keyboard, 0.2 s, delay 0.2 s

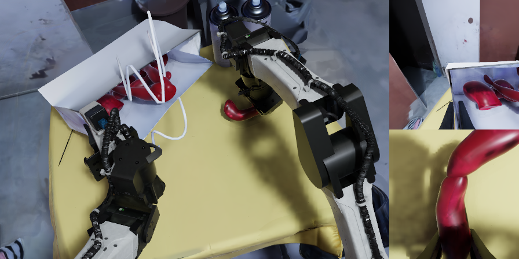R 63 823 462, 16 98 9, 58 -2 -82, 33. L -277 638 332, -67 10 73, 74 16 65, 6. Camera 861, -11 89 44, 99 12 0

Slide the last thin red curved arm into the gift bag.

R> x7 L> x6
